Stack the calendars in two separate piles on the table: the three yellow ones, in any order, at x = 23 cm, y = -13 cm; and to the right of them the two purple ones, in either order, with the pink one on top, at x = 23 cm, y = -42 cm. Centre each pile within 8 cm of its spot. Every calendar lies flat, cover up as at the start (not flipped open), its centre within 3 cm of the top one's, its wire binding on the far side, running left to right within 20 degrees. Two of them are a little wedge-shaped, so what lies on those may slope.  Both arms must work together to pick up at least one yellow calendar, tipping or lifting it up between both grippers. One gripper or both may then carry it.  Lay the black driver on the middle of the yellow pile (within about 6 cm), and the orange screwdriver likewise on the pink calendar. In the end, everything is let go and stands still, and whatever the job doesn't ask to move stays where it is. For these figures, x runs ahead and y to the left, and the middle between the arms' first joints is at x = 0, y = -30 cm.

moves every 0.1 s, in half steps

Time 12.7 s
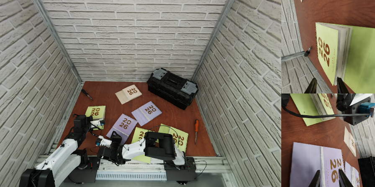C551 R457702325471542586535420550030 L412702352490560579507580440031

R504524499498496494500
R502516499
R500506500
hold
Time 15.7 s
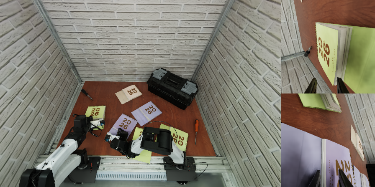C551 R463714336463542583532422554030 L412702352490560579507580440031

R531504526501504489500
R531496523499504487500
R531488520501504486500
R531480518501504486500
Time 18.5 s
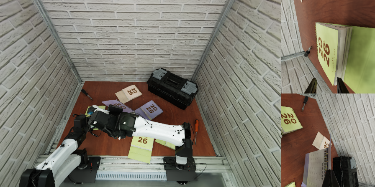C551 R467636340479547586539423552002 L412702352490560579507580440031

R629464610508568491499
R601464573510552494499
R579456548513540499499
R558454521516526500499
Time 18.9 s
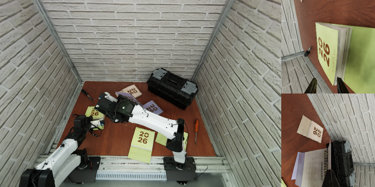C551 R479637353502550587546423543002 L412702352490560579507580440031

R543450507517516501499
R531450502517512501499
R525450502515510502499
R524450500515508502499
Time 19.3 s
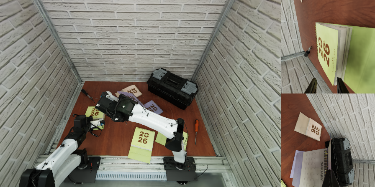C551 R480637354504550587547422542002 L412702352490560579507580440031

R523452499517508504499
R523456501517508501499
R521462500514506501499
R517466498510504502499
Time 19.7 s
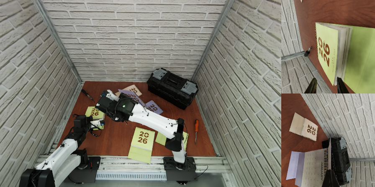C551 R482634354507546589548420537002 L412702352490560579507580440031

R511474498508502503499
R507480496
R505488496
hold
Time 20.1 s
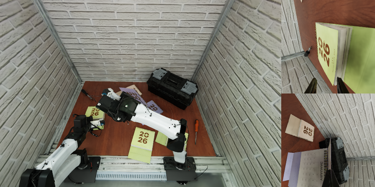C551 R484630354507543590550420534002 L412702352490560579507580440031

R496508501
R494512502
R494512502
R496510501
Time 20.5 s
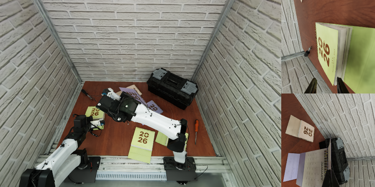C551 R484630354507542590550420534002 L412702352490560579507580440031

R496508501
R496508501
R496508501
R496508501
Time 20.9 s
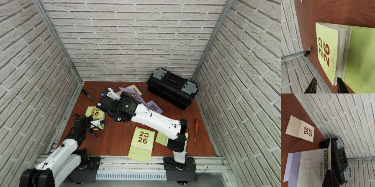C551 R484630354507542590550420534002 L412702352490560579507580440031

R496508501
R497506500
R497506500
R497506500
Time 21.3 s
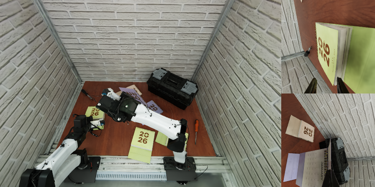C551 R484630354507542590550420534002 L412702352490560579507580440031

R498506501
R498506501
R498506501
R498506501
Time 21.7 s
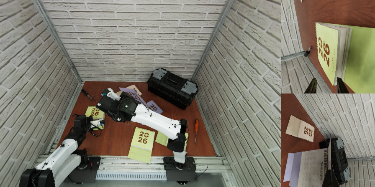C551 R484631354507542590550420534002 L412702352490560579507580440031

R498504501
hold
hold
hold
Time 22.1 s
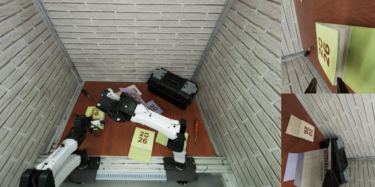C551 R483631354507543590549420534002 L412702352490560579507580440031

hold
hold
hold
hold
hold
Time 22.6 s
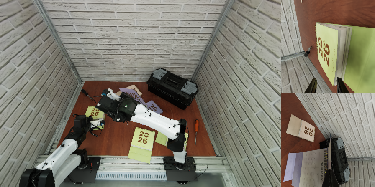C551 R483631354507543590549420534002 L412702352490560579507580440031

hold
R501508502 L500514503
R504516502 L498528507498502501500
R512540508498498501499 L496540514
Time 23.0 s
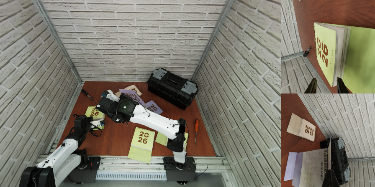C551 R483634354508543590548419535002 L412703352490561579507580440031

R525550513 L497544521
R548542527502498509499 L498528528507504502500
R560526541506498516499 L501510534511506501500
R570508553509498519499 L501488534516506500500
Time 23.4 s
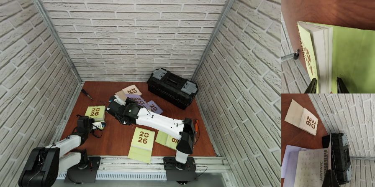C551 R492648358511545588542417537002 L410713353490565575507576435031

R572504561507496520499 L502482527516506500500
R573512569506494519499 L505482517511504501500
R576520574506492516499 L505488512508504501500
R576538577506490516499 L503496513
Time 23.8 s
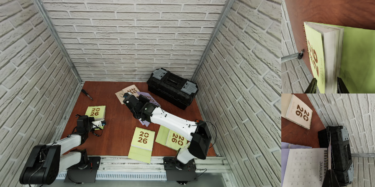C551 R509656369513547588545418537002 L410711355490562578507579439031

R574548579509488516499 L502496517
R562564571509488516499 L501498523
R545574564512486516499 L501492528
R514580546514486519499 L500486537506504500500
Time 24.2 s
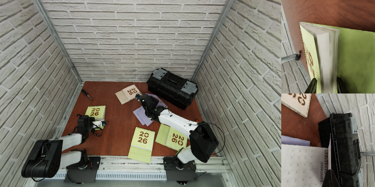C551 R524671377514550586545420539002 L410714356490564577507577437031

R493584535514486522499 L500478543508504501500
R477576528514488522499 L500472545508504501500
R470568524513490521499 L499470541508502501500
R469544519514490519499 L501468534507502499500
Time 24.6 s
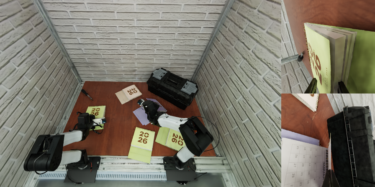C551 R526691380511550586545421540002 L410712360490563577507578438031

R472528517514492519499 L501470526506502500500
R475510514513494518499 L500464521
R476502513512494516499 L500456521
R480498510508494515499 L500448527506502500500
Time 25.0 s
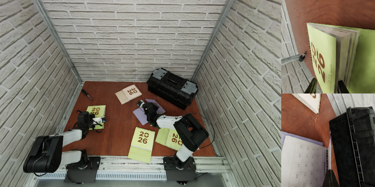C551 R525695381509547588547420538002 L410710361490563577507578437031

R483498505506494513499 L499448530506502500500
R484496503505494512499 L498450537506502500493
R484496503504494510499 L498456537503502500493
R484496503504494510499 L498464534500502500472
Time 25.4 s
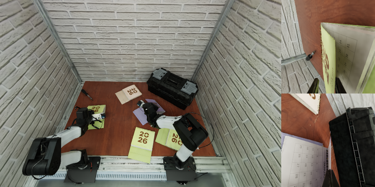C551 R525695381509546588548420537002 L409703367490560579507580440017

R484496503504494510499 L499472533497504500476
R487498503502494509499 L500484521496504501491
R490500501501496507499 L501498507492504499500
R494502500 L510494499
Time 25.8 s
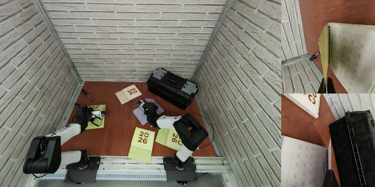C551 R523694382505545589550421537002 L409700370490560580506580441002

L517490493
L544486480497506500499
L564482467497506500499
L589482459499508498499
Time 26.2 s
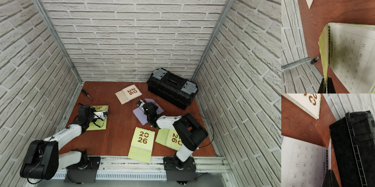C551 R523694382505545589551422537002 L417698367495561579503580439002

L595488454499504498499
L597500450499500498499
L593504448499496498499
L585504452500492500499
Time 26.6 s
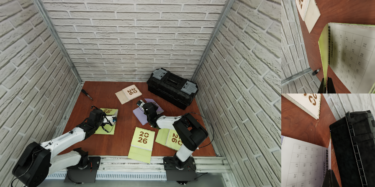C551 R523694382505545589551422537002 L437698359503562578496578438002

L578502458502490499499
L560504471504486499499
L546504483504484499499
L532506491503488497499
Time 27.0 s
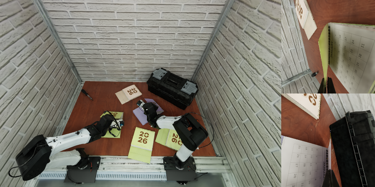C551 R523694382505545589551422537002 L448699353500561580497580440002

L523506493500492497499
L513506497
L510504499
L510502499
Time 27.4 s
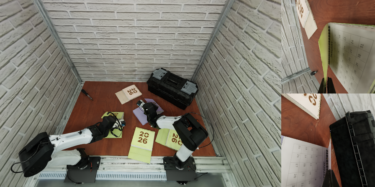C551 R523694382505545589551422537002 L449700353498560580500580440002

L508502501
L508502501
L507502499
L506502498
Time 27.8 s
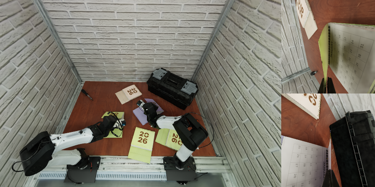C551 R523694382505545589551422537002 L449700353498560580500580440002

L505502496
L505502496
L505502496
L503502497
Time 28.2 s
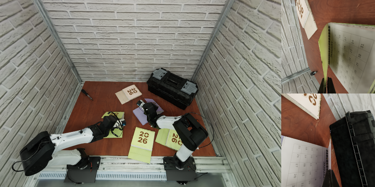C551 R523694381504545589551422537002 L450700353498560580500580440002

L503504497
L502504499
L502504499
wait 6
R500500500500500500514 L502502499498502501514
R500500500500500500507 L502504499498502501507
R500502500500500500517 L499502498501500502518
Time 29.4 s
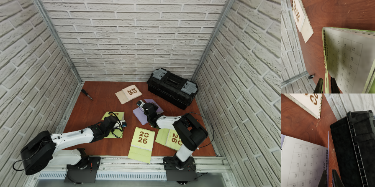C551 R523695381504546589551422538011 L452702352502563578499578437011

R498500501500500500510 L488492505507494502510
R488510489500500500517 L487494488508490503517
R479520479500500500510 L487498467508488503510
R459530459501502502506 L485500434507486502506
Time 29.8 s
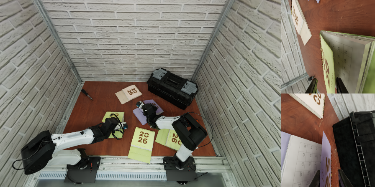C551 R521697379503547588549423540030 L454703348504564577496577436029

R444532448 L476496415508482501500
R449496441504510505500 L451474432499466493500
R464458441504518505500 L428456457489450488500
R513456430494542508500 L403460487474426480508
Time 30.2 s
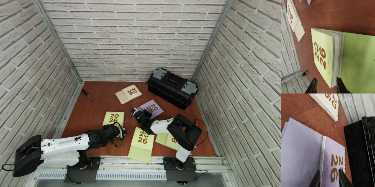C551 R512702369502550587547423543030 L453702336503567574501574433029

R549462420486564512500 L404466499466414471508
R589486404483584507500 L400488495456408464510
R617512387480594499500 L403504484450410461506
R640514372485604489500 L415504473449410460508
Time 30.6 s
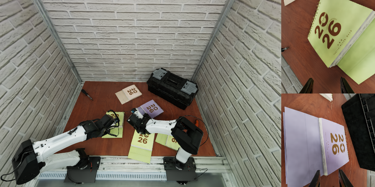C551 R516699356526560576566432531030 L439697337486583554549553431043

R655510361490610480500 L424500468450412456505
R664490356503614470500 L434494465452412454508
R666470352515616466500 L437490462452412454505
R655476377518600466500 L451488463457420458506
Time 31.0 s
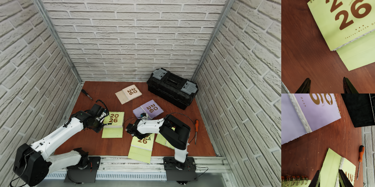C551 R531704341557560556570429506030 L429696335489595529583525450050

R642486404519582467500 L461486465461428462500
R607490443517554474500 L475488469469446471500
R574494472511530482500 L482488473477460480500
R542488490508514488500 L490490480485476489500
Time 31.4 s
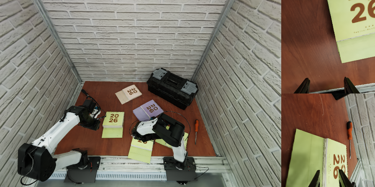C551 R547706330578551537560423479030 L425695332500599511597503476053

R524486495504506489500 L491492487492486497500
R516484497501502489500 L491492492496492501500
R516484497498500489500 L489494496498494504500
R514484498498500489500 L486492499500494506500
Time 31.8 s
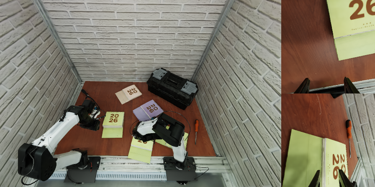C551 R549706330579550536560423475030 L425695330504600507598498479053

R514484498498498489500 L486492502500494506500
R514484498498498489500 L486494502501494504500
R511484498496498490500 L490496501501496504500
R510488499498498491500 L492500499
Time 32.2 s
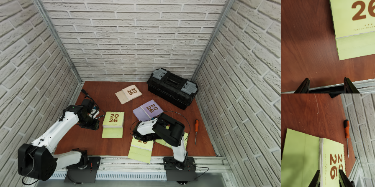C551 R550705329580548535558422476030 L424694331503600507598498482053

R506492500499498493500 L494500500
R503496503
R501498502
hold
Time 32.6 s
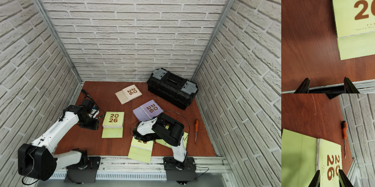C551 R551704329582546536555420477030 L424694330502600507598500482053

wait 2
R502516499
R504532499
R509550498501500504500
R509560498502500506500
